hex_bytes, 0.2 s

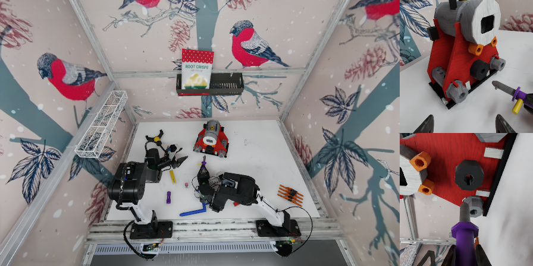R 1 832 433, -4 2 100, 9 100 -1, 18. L -115 767 490, 80 19 57, 57 10 -82, 59. Camera 897, -2 77 64, 100 2 0

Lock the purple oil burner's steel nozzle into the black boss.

80A821864815848829F2C7FC7FA8068008008005BB
